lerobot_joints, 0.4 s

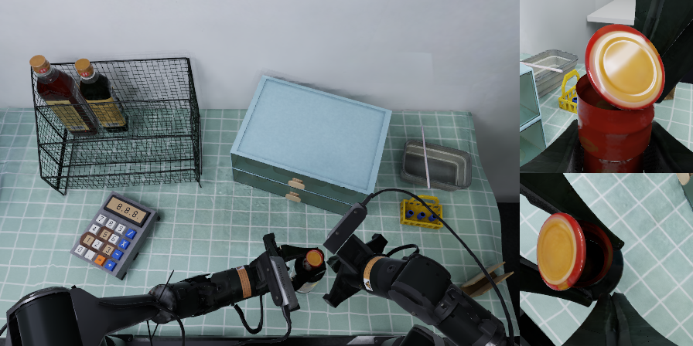R joints 47 53 -51 -4 66 1, 152 -144 233, 31 29 -91, 74 -67 4, 0. L joints -65 93 -35 12 -46 -9, 162 -112 206, 31 -94 -17, -95 -31 0, 30. Camera -1 1 937, 43 -1 -90, 0 -100 1
{"right_j1.pos": 47.2, "right_j2.pos": 53.1, "right_j3.pos": -51.4, "right_j4.pos": -4.4, "right_j5.pos": 65.5, "right_j6.pos": 1.1, "right_grip.pos": 0, "left_j1.pos": -65.4, "left_j2.pos": 92.7, "left_j3.pos": -34.8, "left_j4.pos": 11.7, "left_j5.pos": -46.2, "left_j6.pos": -9.3, "left_grip.pos": 30}

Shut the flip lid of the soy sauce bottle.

{"right_j1.pos": 45.7, "right_j2.pos": 50.3, "right_j3.pos": -56.1, "right_j4.pos": -2.5, "right_j5.pos": 68.2, "right_j6.pos": -0.9, "right_grip.pos": 8, "left_j1.pos": -65.4, "left_j2.pos": 92.7, "left_j3.pos": -34.8, "left_j4.pos": 11.7, "left_j5.pos": -46.2, "left_j6.pos": -9.3, "left_grip.pos": 0}
